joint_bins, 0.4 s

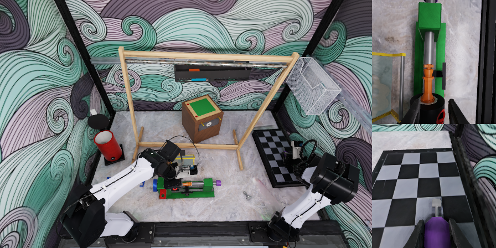R joints -41 106 35 35 -36 -23, 368 -489 52, 88 1 -47, 1 -100 1, 29. L joints -37 76 54 -51 20 45, 178 92 124, -1 -43 -90, -100 -6 3, 35. Camera -128 68 888, 65 0 -76, -1 -100 0

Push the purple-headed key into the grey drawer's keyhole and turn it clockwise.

128 128 127 129 128 128 0 128 128 128 128 128 128 94
